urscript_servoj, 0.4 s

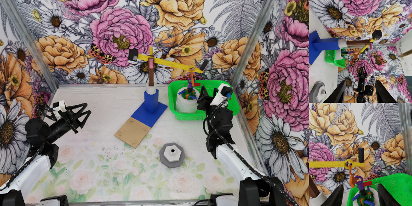R joints 4 70 36 43 6 17, 404 -292 314, 99 -3 16, 2 -95 -30, 54. L joints 8 65 30 42 52 -93, 333 217 279, 71 -70 7, -7 3 100, 47. Camera -145 -50 876, 65 -1 -76, -2 -100 0
servoj([0.0719, 1.2238, 0.6315, 0.7526, 0.1094, 0.2980]) # right
rq_move(106) # right
servoj([0.1409, 1.1281, 0.5159, 0.7315, 0.9113, -1.6287]) # left
rq_move(126) # left

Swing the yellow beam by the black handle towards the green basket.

servoj([0.0687, 1.2356, 0.6312, 0.7531, 0.0969, 0.2933]) # right
rq_move(104) # right
rq_move(123) # left
